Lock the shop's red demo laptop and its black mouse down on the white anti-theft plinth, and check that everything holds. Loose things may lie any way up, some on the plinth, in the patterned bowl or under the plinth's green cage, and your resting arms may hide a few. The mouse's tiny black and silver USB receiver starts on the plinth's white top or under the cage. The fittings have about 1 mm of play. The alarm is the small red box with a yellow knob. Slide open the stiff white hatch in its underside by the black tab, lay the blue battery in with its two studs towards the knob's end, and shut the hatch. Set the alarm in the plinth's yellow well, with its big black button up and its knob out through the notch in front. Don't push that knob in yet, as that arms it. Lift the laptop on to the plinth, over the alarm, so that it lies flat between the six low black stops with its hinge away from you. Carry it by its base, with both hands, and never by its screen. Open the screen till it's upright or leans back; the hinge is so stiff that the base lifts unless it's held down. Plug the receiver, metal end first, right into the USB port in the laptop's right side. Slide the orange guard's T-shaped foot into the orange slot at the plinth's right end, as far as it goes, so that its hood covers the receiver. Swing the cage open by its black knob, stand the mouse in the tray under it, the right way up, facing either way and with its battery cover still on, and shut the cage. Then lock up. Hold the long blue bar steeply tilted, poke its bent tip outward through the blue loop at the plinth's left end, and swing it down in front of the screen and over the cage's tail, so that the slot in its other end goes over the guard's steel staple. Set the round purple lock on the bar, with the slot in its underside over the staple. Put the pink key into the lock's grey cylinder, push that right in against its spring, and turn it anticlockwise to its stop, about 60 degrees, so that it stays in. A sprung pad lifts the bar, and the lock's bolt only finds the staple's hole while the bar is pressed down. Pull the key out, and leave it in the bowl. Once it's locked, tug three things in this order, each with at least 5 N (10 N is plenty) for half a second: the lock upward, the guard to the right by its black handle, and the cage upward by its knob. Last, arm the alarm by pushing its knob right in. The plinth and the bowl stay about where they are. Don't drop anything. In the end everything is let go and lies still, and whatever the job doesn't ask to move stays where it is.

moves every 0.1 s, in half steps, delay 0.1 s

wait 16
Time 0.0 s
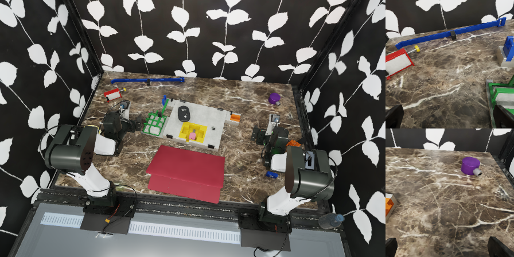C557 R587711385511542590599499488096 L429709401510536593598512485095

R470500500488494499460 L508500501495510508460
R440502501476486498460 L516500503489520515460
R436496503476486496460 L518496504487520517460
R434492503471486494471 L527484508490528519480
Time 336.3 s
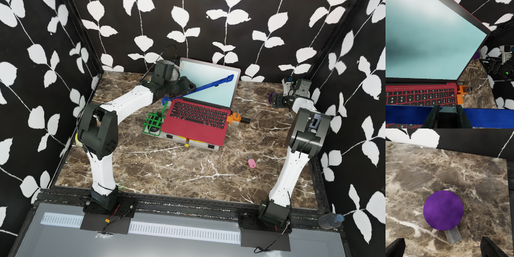C557 R614716432497571570600500505080 L504678416570550551569432474016

L499524542498482502490
L493526539498486502490
L491528533500490504490
L492528529500494504490
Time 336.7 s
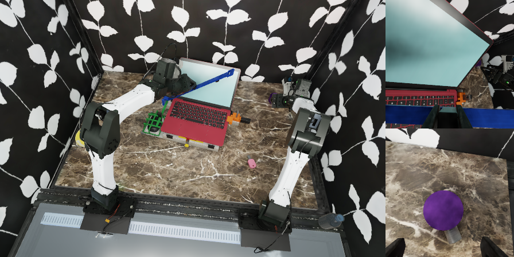C557 R614716432497571570600500505080 L504678418567550555569431478016

L490528529500494504490
L489528531500494504490
L485528531500494504490
L485528531
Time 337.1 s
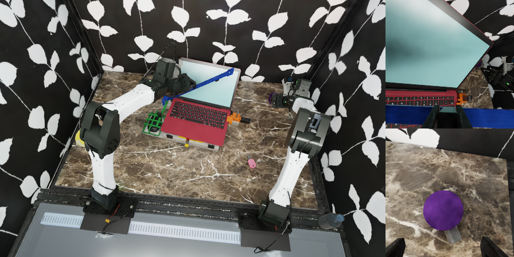C557 R614716432497571570600500505080 L503677419566550555569431479016

L483528532
L480530530
L482530530
L486530527
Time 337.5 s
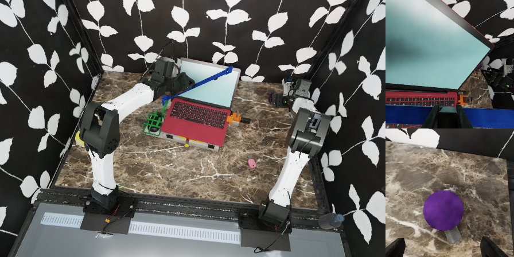C557 R614716432497571570600500505080 L501677420566550556570431481016

L494530523
L496530520
L498530520
L498530520
L497532518
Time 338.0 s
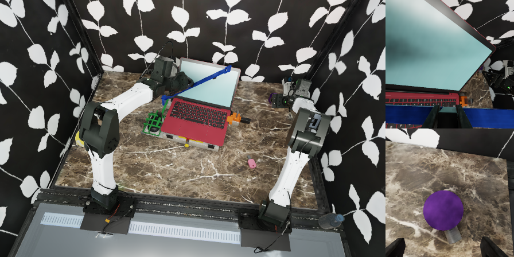C557 R614716432497571570600500505080 L500677421565551557570431481016

L499528514
L499526510
L499524506
L500522506
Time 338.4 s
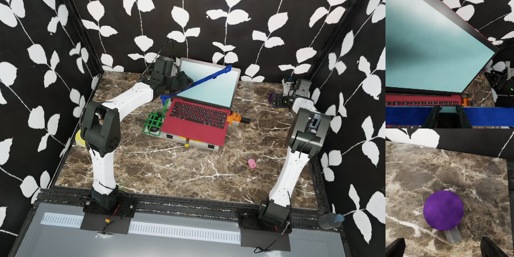C557 R614716432497571570600500505080 L500678422564551558571432480016

L500522504
L500520502
L500520502
L500520502
L500520502
L500520502
L500520502
L500520502
L500520502
L500520502
L508504497498504500490
L513486493498506500490
L524486478498518502490
L533486459500528504490
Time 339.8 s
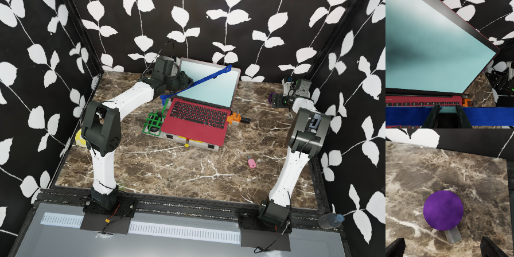C557 R614716432497571570600500505080 L501678423564552557572433481016

L542488444502536504490
L549488436504540502490
L543484442504534500490
L540490445504534496490
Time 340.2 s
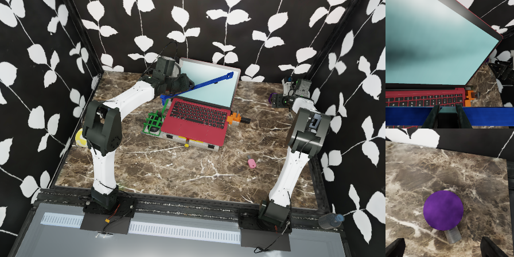C557 R614716432497571570600500505080 L502681419566556551574438474016

L538494445503534494490
L540498445501534492490
L540496449501530490490
L537500457501526488490
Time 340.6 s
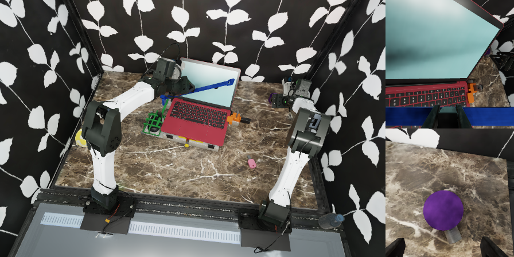C557 R614716432497571570600500505080 L502682417567557547573440469016

L533502461499524488490
L529506463499522488490
L529506463497520488490
L527510466497520488490
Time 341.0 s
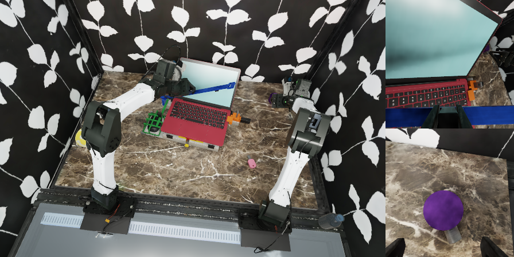C557 R614716432497571570600500505080 L503683416569556546572440465016

L527514466495518488490
L527514468493518489490
L527514468493516489490
L527514468493516491490
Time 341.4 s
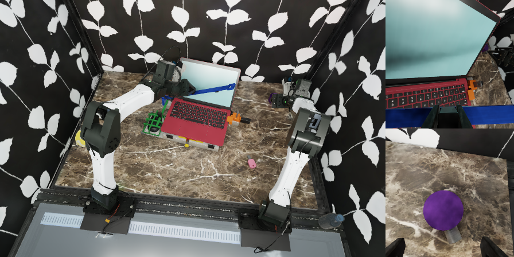C557 R614716432497571570600500505080 L503683416569555547572440464016

L527514468493516491490
L528514470491516491490
L528514470491516491490
L528514470491516491490
L528514470491516491490
L526514470491516491490
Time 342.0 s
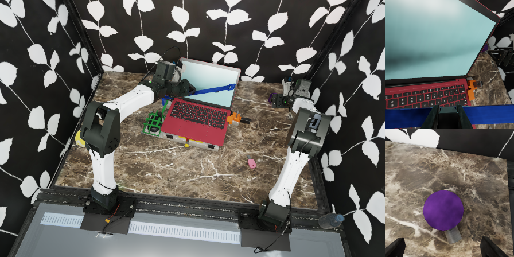C557 R614716432497571570600500505080 L503683416569555547572440464016

L526514470491516491490
L526514470491516491490
L526512470491516491490
L526514470491516491490
L526512470491516491490
L526512470491516491490
L526512470491516491490
L500500500500500500490
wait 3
L506494505498492500490
L513490515496482502490
L512484527496474500490
L509478535496468496490
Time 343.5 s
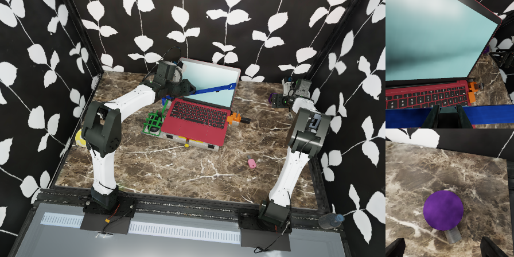C557 R614716432497571570600500505080 L504684418566556550574441468016

L498466530495472492490
L494458525495476490490
L491452515497484490490
L491448509499490488490
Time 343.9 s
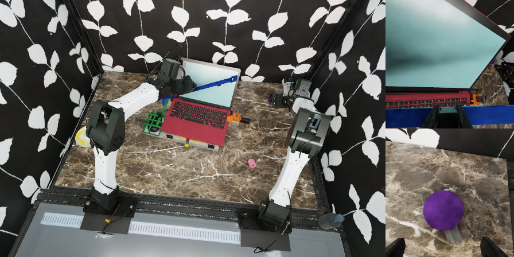C557 R614716432497571570600500505080 L504683422561557555576440477016

L494450504499494490490
L498450502501496490490
L512452495501496490490
L523456490503498492490
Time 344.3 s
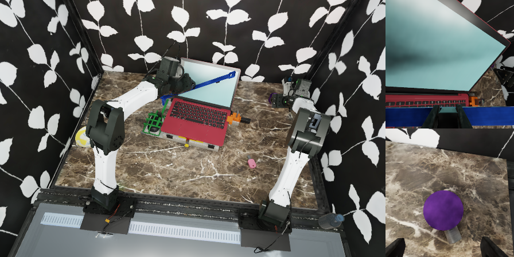C557 R614716432497571570600500505080 L503681422561557556576439480016

L533456483503502492490
L538458477503506492490
L543460466503516492490
L548460454501524490490
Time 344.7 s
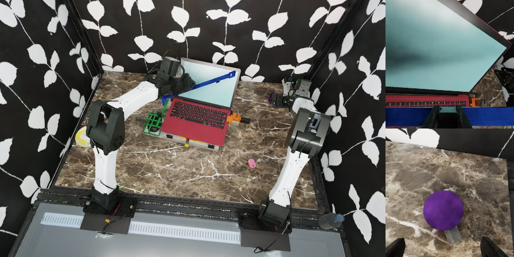C557 R614716432497571570600500505080 L503682423560557557577439480016

L544462446501532490490
L539464441501536488490
L537462441501536486490
L533464443501536484490
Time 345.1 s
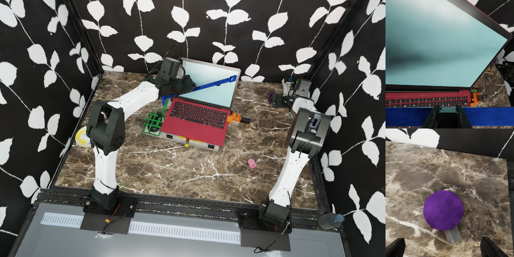C557 R614716432497571570600500505080 L504683420562558553577442474016

L532466445499534482490
L532470445499532482490
L534470447499532482490
L534476453497528482490
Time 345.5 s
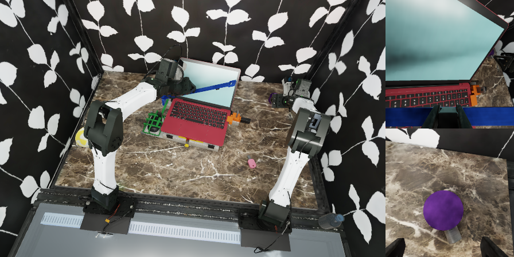C557 R614716432497571570600500505080 L503683417565558549575442469016

L535480457497524482490
L535478459497522482490
L535478461497522482490
L535476461495520482490
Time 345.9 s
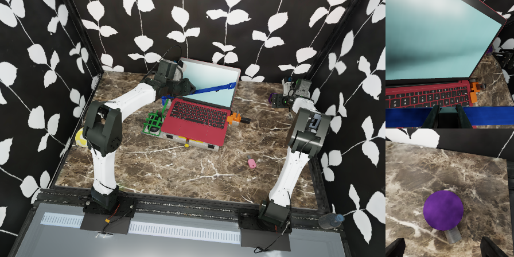C557 R614716432497571570600500505080 L503683417566558548574442467016

L535476461495520482490
L535476463495520484490
L535476463495520484490
L531476465495518484490
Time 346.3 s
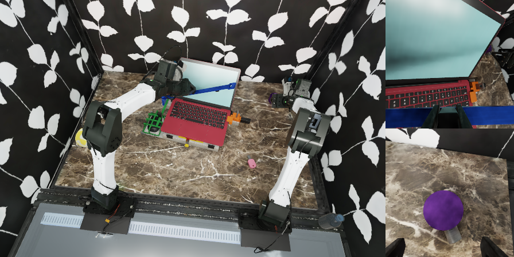C557 R614716432497571570600500505080 L503683417567557548574442467016

L531476465495518484490
L529478467495516484490
L528480470495516486490
L522482478497512490490
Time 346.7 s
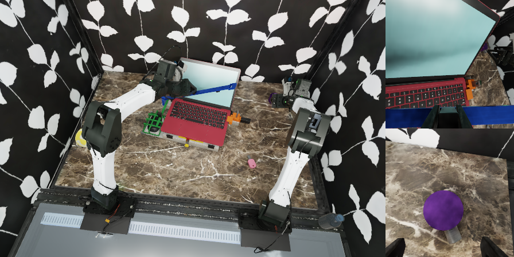C557 R614716432497571570600500505080 L504683415570556545571439465016

L520484480497510492490
L519484482497510492490
L519484482497510492490
L519486482497508492490
L519486482497508492490
L517486485497508492490
L517486485497508492490
L517486485497508492490
L517486485497508492490
L517486485498508494490
L517486485498508494490
L517486485498508494490
L517486485498508494490
L517486485498508494490
L517486485498508494490
R496516518 L517486485498508494490
R493528531 L517486485497508492490
R491534539 L517486485498508494490
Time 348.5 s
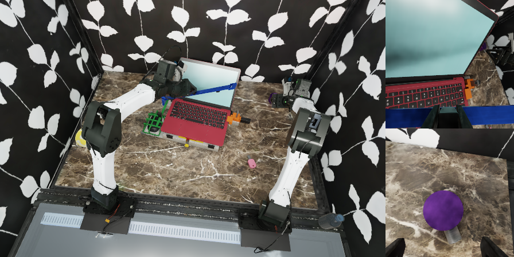C557 R615717433497571570600500505080 L504683415570556545571439465016

R491536537 L517486485498508494490
R491528535 L517486485498508494490
R495518535 L517486485498508494490
R498512530 L517486485498508494490
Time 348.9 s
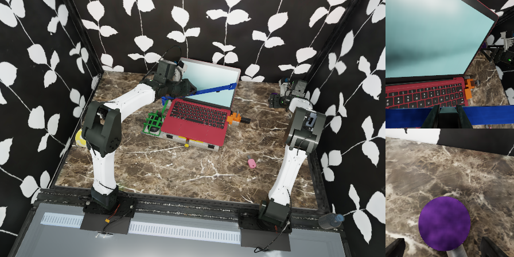C557 R613723437496572570600501505080 L504683415570556545571439465016

R500512524 L517486485498508494490
R498514522502504500500 L517486485498508494490
R497514518 L517486485498508494490
R496514520 L517486485498508494490
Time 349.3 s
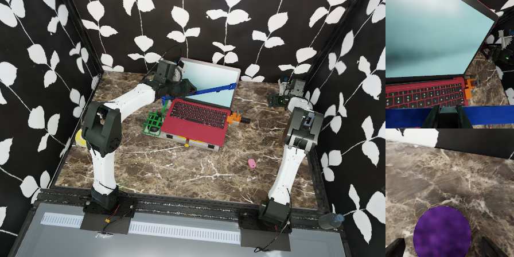C557 R614725440496571570600501505080 L504683415570556545571439465016

R496514520 L517486485498508494490
R498508520 L517486485498508494490
R497504514 L517486485498508494490
R499502512 L517486485498508494490
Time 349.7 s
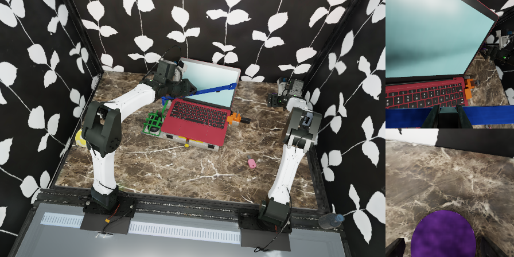C557 R613726441496571570600501504080 L504683415570556545571439465016

R499500510 L517486485498508494490
R499500510 L517486485498508494490
R499502510 L517486485498508494490
R499502510 L517486485498508494490
R499502506 L517486485498508494490
L517486485498508494490
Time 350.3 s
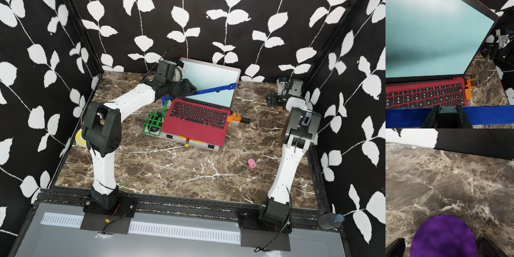C557 R613726442497571571600500504080 L504683415570556545571439465016

L517486485498508494490
L517486485498508494490
L517486485498508494490
L517486485498508494490
L517486485498508494490
L517486485498508494490
R500500500500502500460 L517486485498508494490
R502500500500502500460 L517486485498508494490
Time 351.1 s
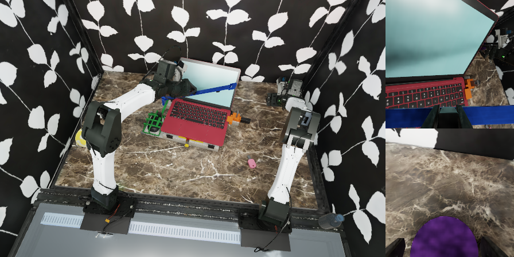C557 R613726442497571571600500503062 L504683415570556545571439465016

R500500500500500500460 L517486485498508494490
R500500500500500498460 L517486485498508494490
R500500500500500498460 L517486485498508494490
R500500500500500498460 L517486485498508494490
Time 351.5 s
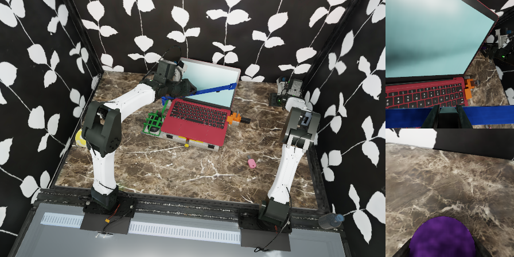C557 R613726442498571571600500503056 L504683415570556545571439465016

R487462491500496500490 L517486485498508494490
R476426482502492500490 L517486485498508494490
R455418464502488500490 L517486485498508494490
R435412447504482502490 L517486485498508494490
R425404446512478501490 L517486485498508494490
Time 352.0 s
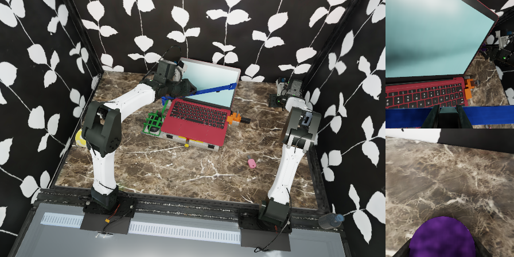C557 R609726437495574567600502505056 L504683415570556545571439465016

R424398454518474501490 L517486485498508494490
R425396462524474500490 L517486485498508494490
R427396466526474500490 L517486485498508494490
R425398464526472502490 L517486485498508494490
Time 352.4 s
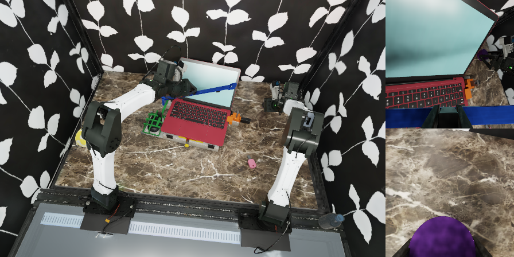C557 R598721427488575566599503514056 L504683415570556545571439465016

R425400464526472502490 L517486485498508494490
R425402464526472502490 L517486485498508494490
R422408460526472502490 L517486485498508494490
R420412456526472504490 L517486485498508494490
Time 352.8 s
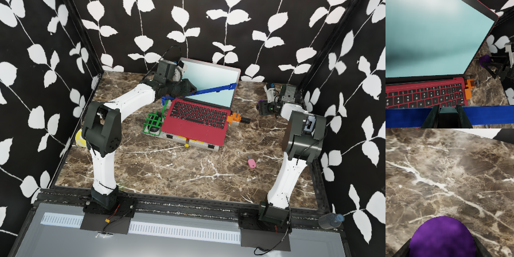C557 R588715419481572567597504524056 L504683415570556545571439465016

R420418454524472504490 L517486485498508494490
R420422454524472504490 L517486485498508494490
R420426454524470504490 L517486485498508494490
R420432452525470506490 L517486485498508494490
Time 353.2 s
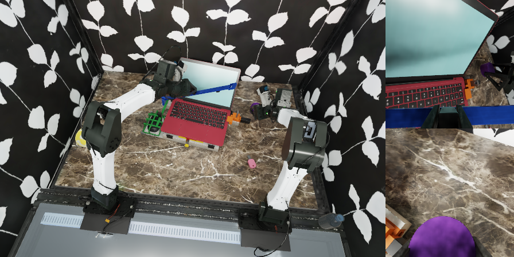C557 R577711410472569566594504534056 L504683415570556545571439465016

R417438449525470506490 L517486485498508494490
R417444447525472506490 L515486485498508494490
R417446449525472506490 L517486485498508494490
R417448449525472506490 L517486485498508494490
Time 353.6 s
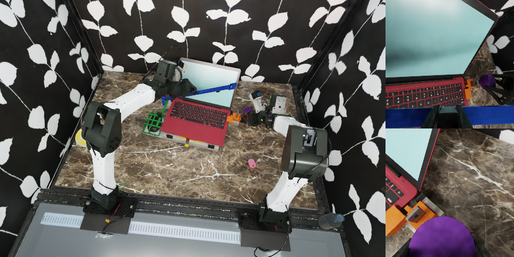C557 R565709400464567565589505545056 L504683415570556545571439465016

R418450451525472506490 L517486485498508494490
R419454448525472506490 L517486485498508494490
R419456448523472508490 L517486485498508494490
R419458446523472508490 L517486485498508494490
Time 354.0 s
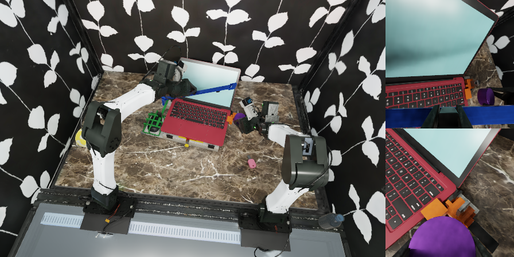C557 R554709392456564563584504554056 L504683415570556545571439465016

R426458450523472508490 L517486485498508494490
R443458465521478508490 L517486485498508494490
R452458472521480508490 L517486485498508494490
R458460477521484506490 L517486485498508494490
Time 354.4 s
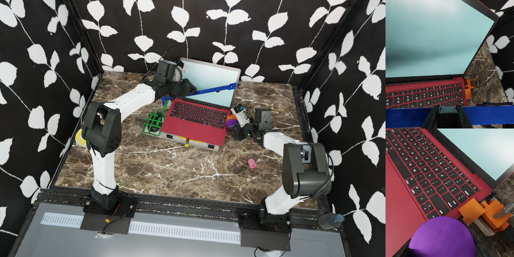C557 R546709385449562560578504562056 L504683415570556545571439465016

R456462474519484506490 L517486485498508494490
R458462475519484506490 L517486485498508494490
R466462481517486509490 L517486485498508494490
R475462484517490507490 L517486485498508494490
